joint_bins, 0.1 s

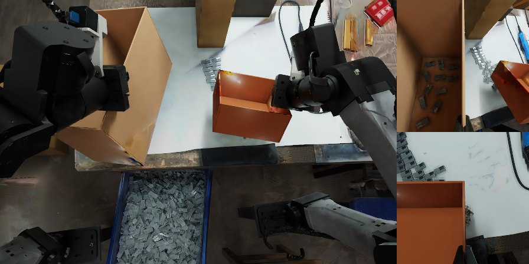R joints 10 76 69 -65 5 25, 281 -274 174, 32 -3 -95, -26 -96 -6, 3. L joints -42 81 89 -53 -6 -31, 298 70 301, 60 -39 -70, -25 -92 29, 2. Camera 61 -12 727, 27 -9 -96, -12 -99 6

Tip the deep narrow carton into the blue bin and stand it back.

120 130 125 140 126 119 0 125 130 137 115 130 117 0
